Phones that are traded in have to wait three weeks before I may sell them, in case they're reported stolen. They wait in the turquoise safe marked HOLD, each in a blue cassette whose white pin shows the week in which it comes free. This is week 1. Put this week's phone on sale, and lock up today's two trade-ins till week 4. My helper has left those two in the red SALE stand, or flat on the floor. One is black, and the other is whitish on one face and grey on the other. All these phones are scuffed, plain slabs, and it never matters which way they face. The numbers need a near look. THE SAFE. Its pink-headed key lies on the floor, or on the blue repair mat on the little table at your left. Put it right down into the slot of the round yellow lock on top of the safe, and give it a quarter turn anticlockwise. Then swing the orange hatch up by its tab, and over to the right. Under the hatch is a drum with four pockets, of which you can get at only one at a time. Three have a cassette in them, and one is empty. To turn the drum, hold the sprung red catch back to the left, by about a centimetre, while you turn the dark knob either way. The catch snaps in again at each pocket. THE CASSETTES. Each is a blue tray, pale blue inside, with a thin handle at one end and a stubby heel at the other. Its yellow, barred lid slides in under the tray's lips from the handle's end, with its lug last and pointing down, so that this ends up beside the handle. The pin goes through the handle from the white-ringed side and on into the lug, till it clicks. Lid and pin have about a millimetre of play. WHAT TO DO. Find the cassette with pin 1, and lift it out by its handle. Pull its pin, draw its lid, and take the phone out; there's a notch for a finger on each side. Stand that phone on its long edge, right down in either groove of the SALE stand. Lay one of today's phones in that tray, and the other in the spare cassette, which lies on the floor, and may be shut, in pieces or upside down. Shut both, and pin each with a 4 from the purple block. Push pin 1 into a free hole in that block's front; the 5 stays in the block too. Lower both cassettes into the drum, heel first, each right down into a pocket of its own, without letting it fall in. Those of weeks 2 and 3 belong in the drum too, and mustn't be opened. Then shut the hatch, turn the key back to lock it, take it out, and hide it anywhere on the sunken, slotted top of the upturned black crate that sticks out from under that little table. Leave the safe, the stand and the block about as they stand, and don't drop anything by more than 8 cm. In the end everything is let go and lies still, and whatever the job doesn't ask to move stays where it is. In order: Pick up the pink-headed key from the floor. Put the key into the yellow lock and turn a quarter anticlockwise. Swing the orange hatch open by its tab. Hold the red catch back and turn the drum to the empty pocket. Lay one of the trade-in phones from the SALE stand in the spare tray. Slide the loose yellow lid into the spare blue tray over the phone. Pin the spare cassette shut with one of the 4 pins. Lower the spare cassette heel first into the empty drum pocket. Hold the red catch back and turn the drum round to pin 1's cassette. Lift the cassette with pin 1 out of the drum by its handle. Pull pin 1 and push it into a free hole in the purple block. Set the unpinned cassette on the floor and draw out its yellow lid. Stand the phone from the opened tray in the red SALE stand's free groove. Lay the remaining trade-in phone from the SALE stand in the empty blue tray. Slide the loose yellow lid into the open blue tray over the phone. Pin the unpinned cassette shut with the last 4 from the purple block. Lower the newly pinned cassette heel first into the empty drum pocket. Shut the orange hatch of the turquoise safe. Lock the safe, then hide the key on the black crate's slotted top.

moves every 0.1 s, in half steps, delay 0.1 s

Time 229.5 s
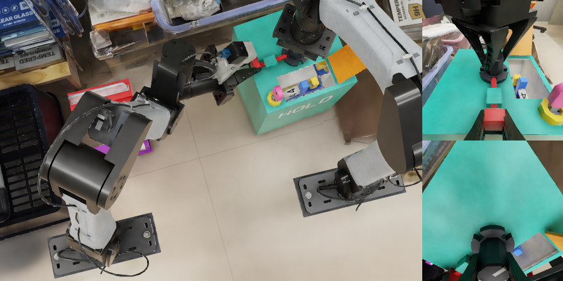C580 R542724333500600499591499458030 L524725326590528532534499406020

L493498495
L485498494
L482498490
L479498487
L476498486
L471498486
L468498484
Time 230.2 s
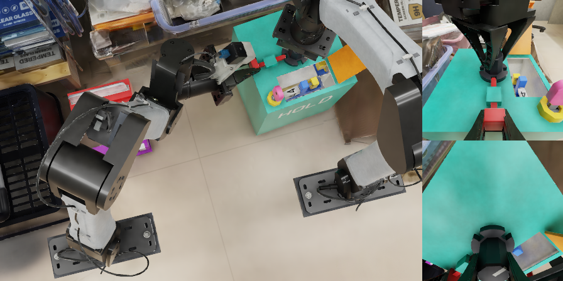C580 R542724333500600499591499458030 L524725326590529532533499406020

L469498485
L474498485
L479498487
L479498487
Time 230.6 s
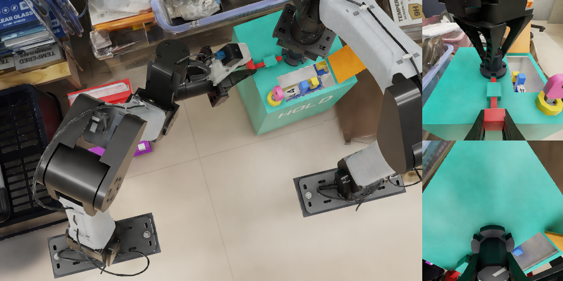C580 R542724333500600499591499458030 L522725325590529532533499406020

L481498488
L481498488
L481498488
L481498488
L481498488
R500500500500458500490 L481498488
R500500500502418501490 L481498488
R500500500502382501490 L480498490
R500500500502366501490 L481498488
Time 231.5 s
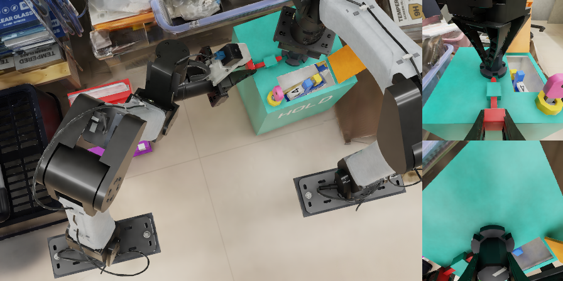C580 R542724333500600499597500477030 L522725325590529532533499406020

R500500500502358501490 L481498488
R500500500502354501490 L481498488
R500500500502360501490 L487498490
R498500499502372501490 L493498491
